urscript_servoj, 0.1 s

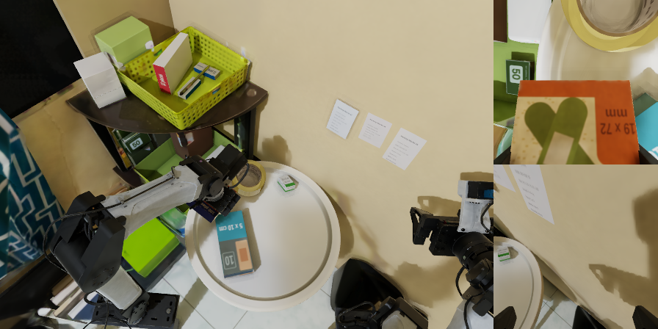R joints -42 38 64 -68 -35 -27, 188 -347 394, 83 2 -55, 2 -100 0, 95. L joints -37 94 67 -49 -14 -4, 298 138 186, 34 6 -94, -49 -84 -23, 86. Camera -83 31 960, 53 3 -84, 7 -100 1
servoj([-0.7260, 0.6674, 1.1146, -1.1858, -0.6046, -0.4755]) # right
rq_move(0) # right
servoj([-0.6451, 1.6415, 1.1659, -0.8568, -0.2516, -0.0652]) # left
rq_move(22) # left

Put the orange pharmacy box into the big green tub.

servoj([-0.5801, 1.6080, 1.0546, -0.6824, -0.4572, -0.2971]) # left
rq_move(36) # left
